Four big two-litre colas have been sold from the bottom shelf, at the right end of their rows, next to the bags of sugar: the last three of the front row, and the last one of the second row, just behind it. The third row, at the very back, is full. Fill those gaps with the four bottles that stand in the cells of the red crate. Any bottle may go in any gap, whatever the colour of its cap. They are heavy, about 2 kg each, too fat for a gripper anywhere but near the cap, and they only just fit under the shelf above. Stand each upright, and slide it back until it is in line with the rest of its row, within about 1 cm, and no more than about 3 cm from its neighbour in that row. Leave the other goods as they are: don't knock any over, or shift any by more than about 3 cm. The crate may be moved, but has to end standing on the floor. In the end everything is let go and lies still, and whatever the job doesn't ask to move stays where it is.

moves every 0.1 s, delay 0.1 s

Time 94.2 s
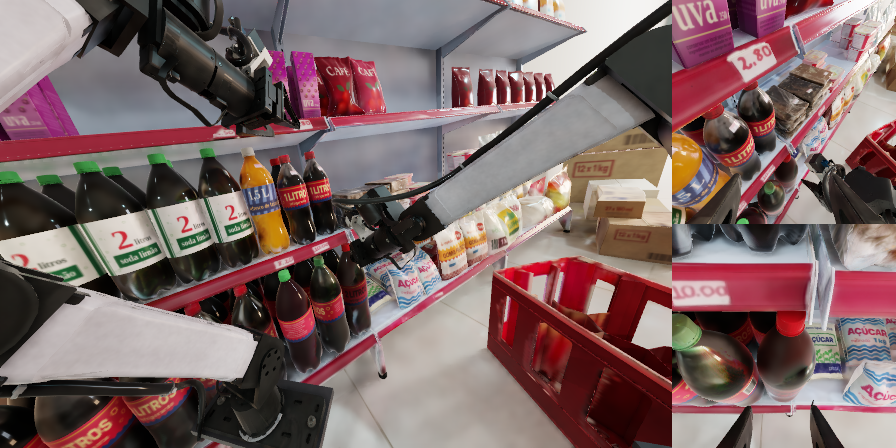C517 R505563372464556574589498545038 L478478355540538584590500457060

R503495496
R503495496
R502495497
R501496498
R501498499
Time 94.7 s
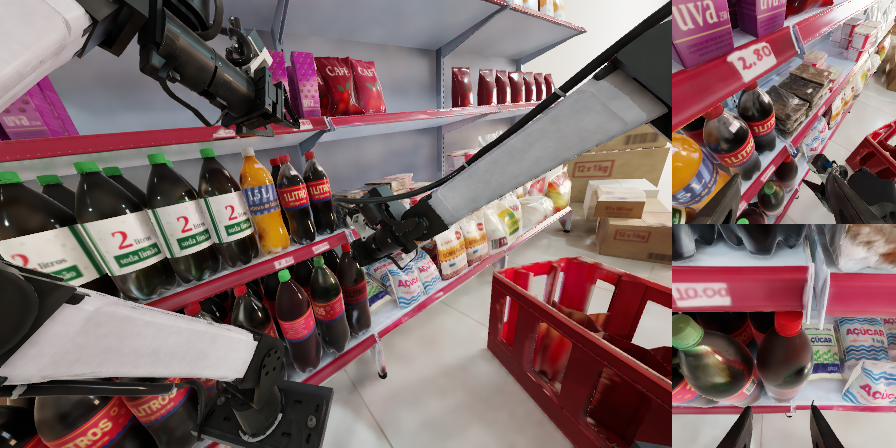C517 R506562371464555575589498545038 L478478355540538584590500457060

hold
hold
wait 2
R495508496501500500506
R490516492502499501506
R479537481504498502500
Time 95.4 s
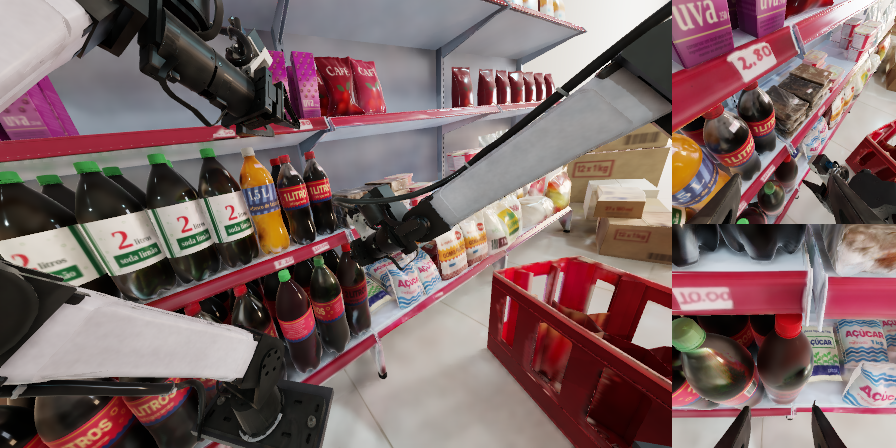C517 R504561370462552577589499545043 L478478355540538584590500457060

R471558473505498502500
R466583466504498500500
R468601464502499497500
R478607473501500496500
R487606481500501496500
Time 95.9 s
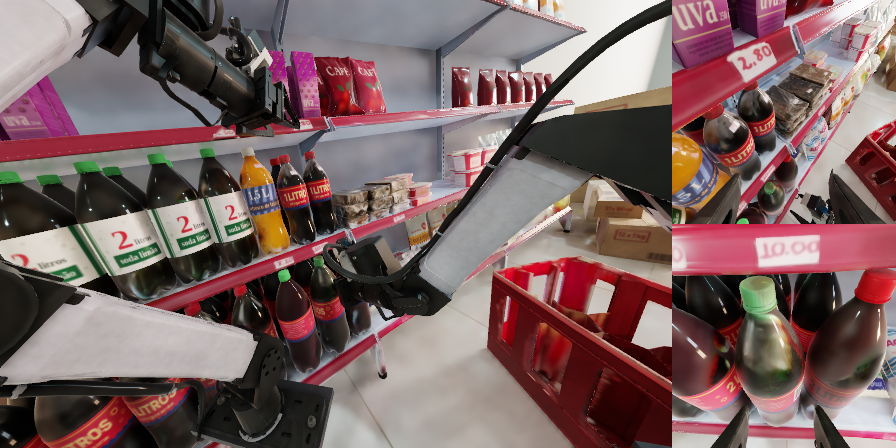C517 R487581358452535580586502550044 L478478355540538584590500457060

R498608492499502495500
R503608500498503494500
R501601505498502496500
R499596505499501497500
R494578515
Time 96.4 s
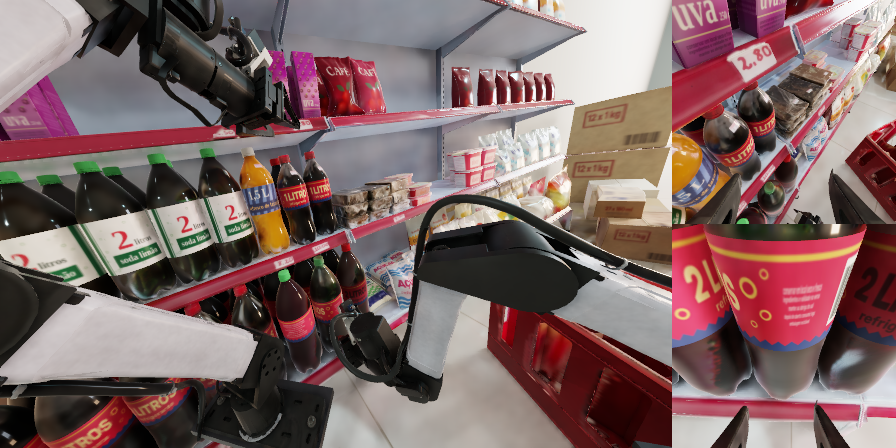C517 R486617356455537581587500549044 L478478355540538584590500457060

R491564524499500497500
R488537527
R491521528
R496516521
R498517514499499497500
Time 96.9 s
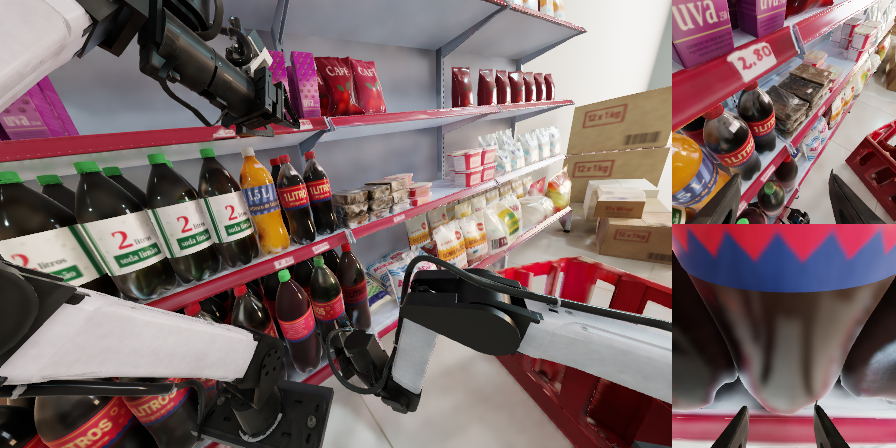C517 R481631365456536582588501547044 L478478355540538584590500457060

R501520508498498497500
R500516508499498498500
R500513508500498498500
R500512507500497498500
R500513506499497498500
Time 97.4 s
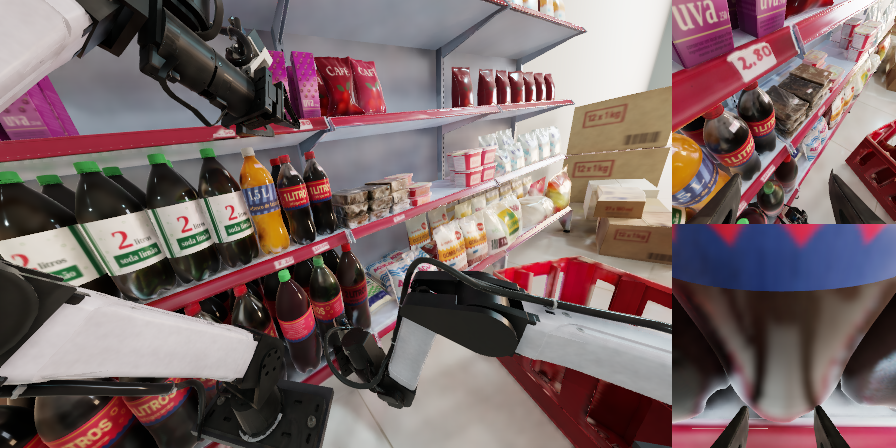C517 R481633365457537582589500546044 L478478355540538584590500457060

R500513506499497498500
R500512506499497498500
R500512506
R500511504
R500510503
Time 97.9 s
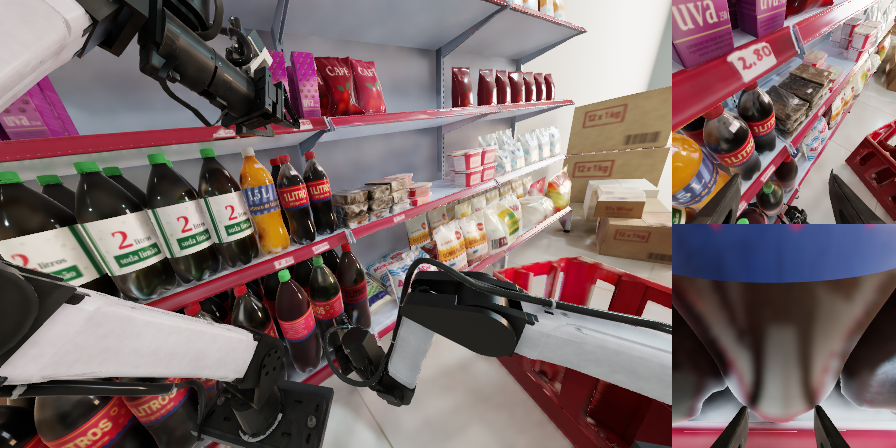C517 R480634366457538582588500547044 L478478355540538584590500457060

R501509502
R501507501
R501507500
R501506500
R502506500
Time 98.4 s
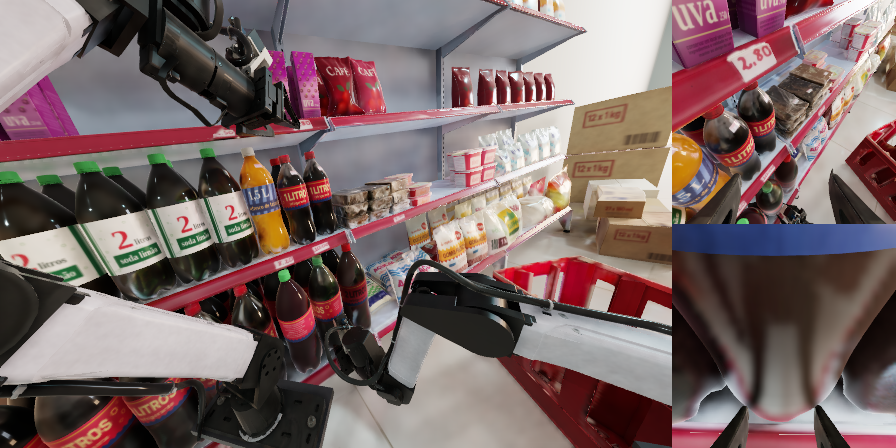C517 R480635367456538581588499548044 L478478355540538584590500457060

R502505500
R505503494
R508501488
R515497472
R522493457
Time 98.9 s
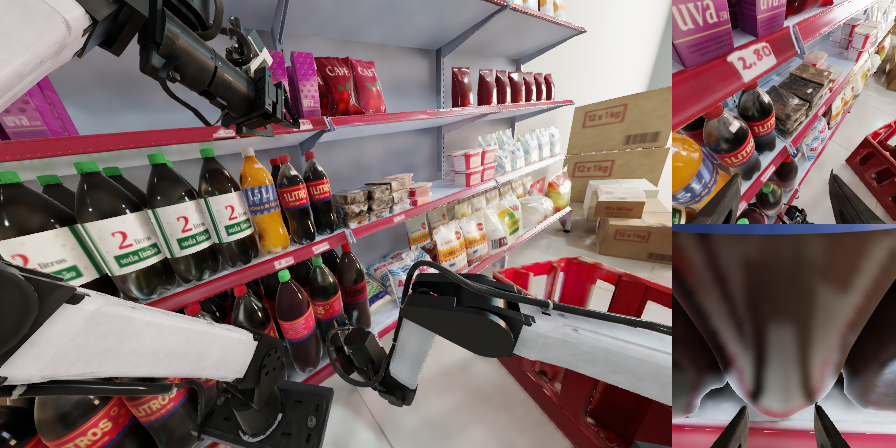C517 R483637364455539580587499550044 L478478355540538584590500457060

R499487460500489500500
R470480468502477503500
R451482481502476503500
R443487485502478502500
R443491492502486502500
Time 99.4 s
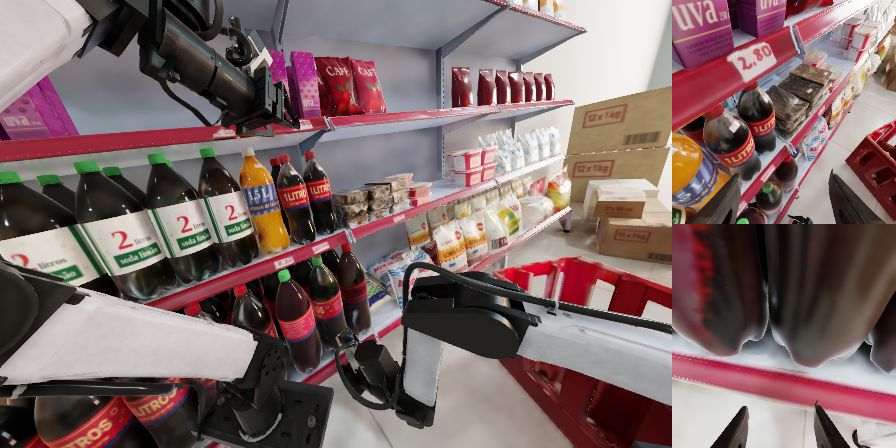C517 R478637355441540570577500564044 L478478355540538584590500457060

R451503490501491500500
R470514491499495497500
R482513497499498497500
R491507503
R493502504
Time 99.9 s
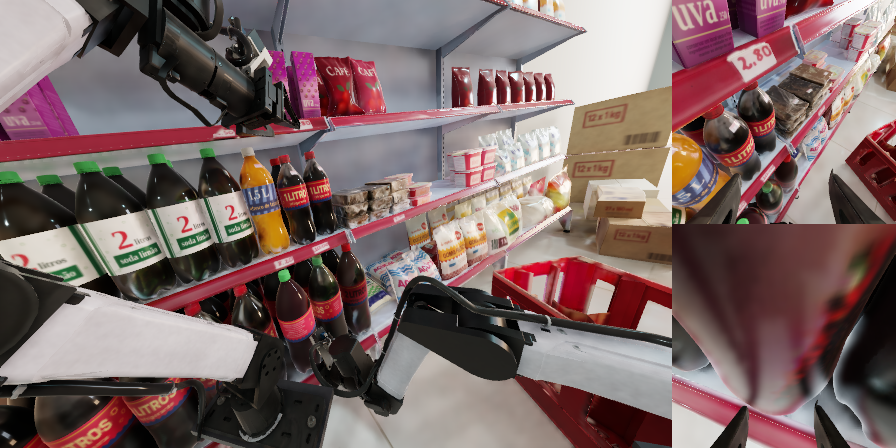C517 R461636356433539563568501573044 L478478355540538584590500457060

R496500504
R497499504
R499498503
R499498503
R500498503
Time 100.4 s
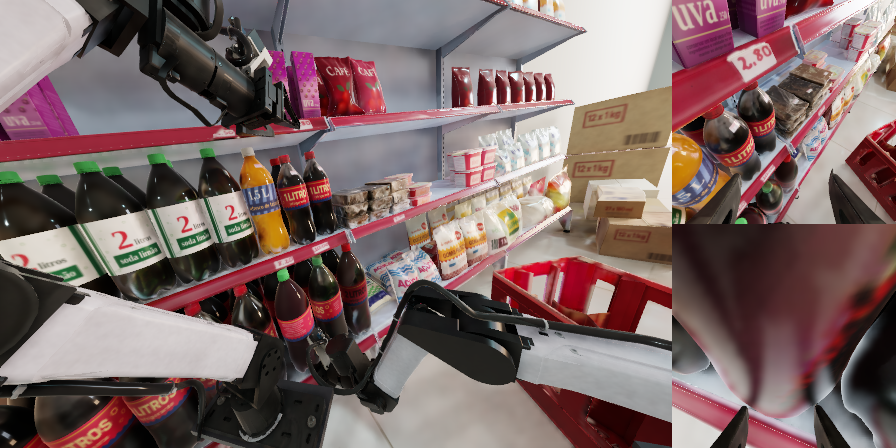C517 R460637357433540563568500573044 L478478355540538584590500457060

R500498502
R500498502
R500498502
R500498502
R500498502
R500498502
R500498501
R505497499
R511496497
R525494491
R537492485
R536483486
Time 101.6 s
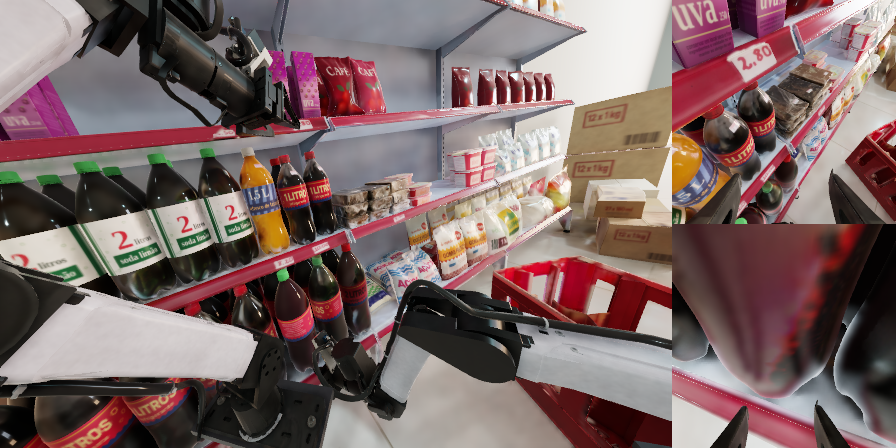C517 R466639354433540563569500573044 L478478355540538584590500457060

R528473489
R517472493
R512477495
R506482496
R503484498
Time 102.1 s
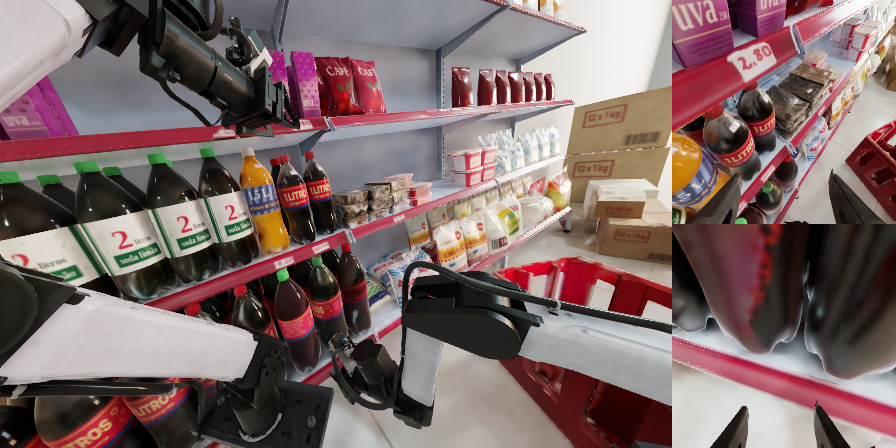C517 R477637350434541564570500572044 L478478355540538584590500457060

R500483499
R499481500
R499482500
R499482500
R497483501
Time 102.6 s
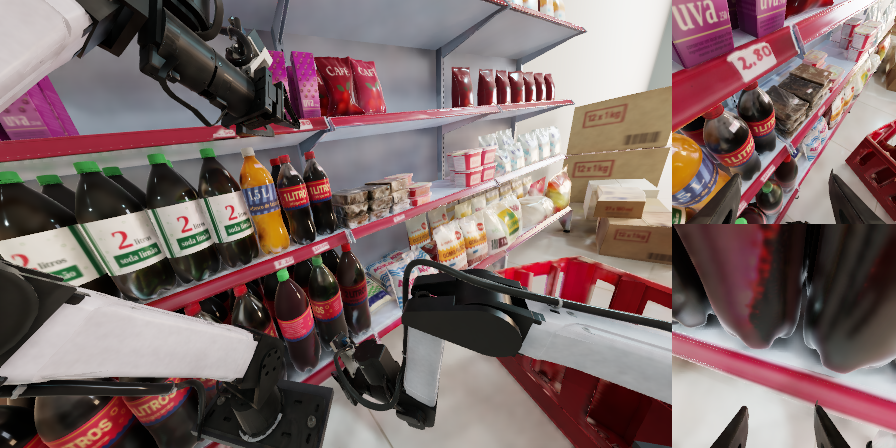C517 R477635350434541564569500572044 L478478355540538584590500457060

R498490500
R500497499
R502503498
R502503499
hold
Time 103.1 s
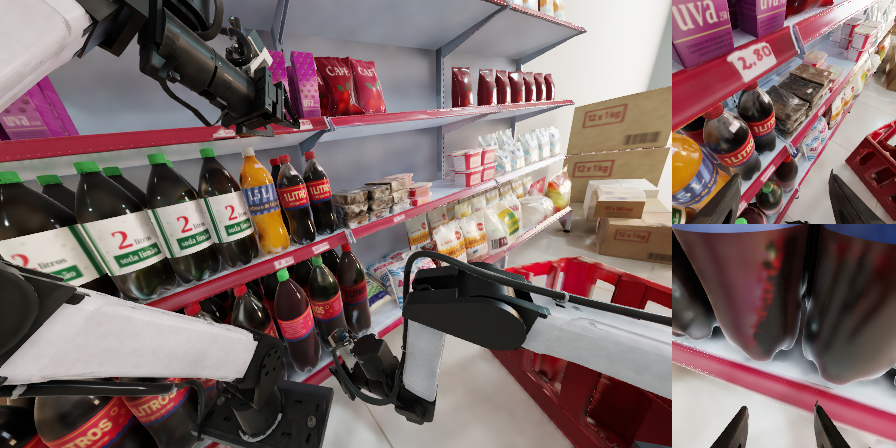C517 R476632350434539564569500572044 L478478355540538584590500457060

hold
hold
hold
hold
hold
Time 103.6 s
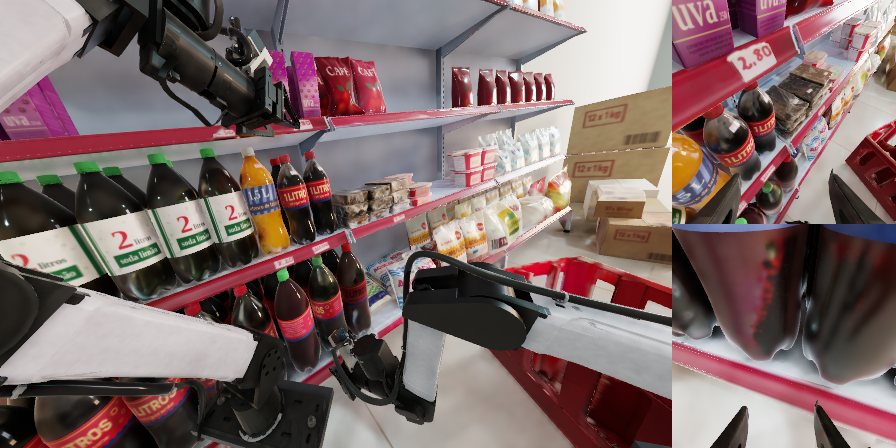C517 R476632350434539564569500572044 L478478355540538584590500457060

hold
hold
hold
hold
hold
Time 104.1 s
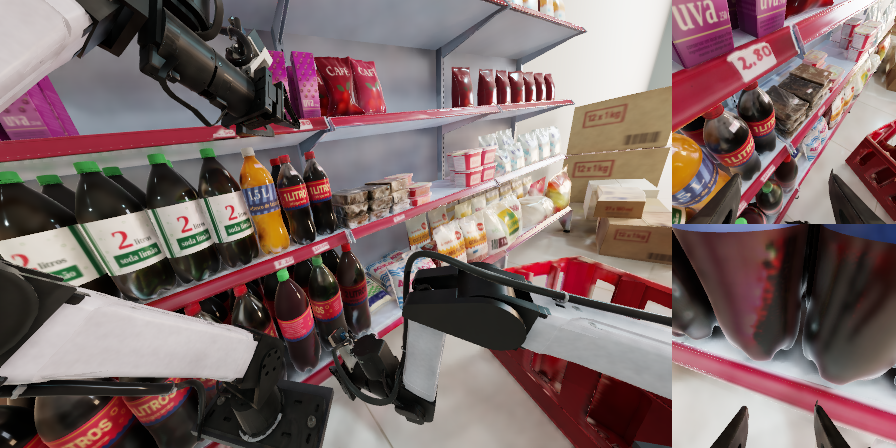C517 R476632350434539564569500572044 L478478355540538584590500457060

hold
hold
hold
hold
hold
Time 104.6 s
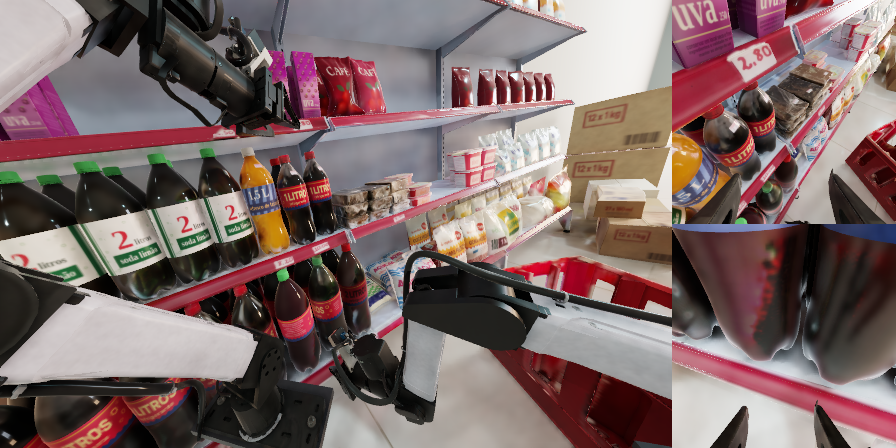C517 R476632350434539564569500572044 L478478355540538584590500457060

done
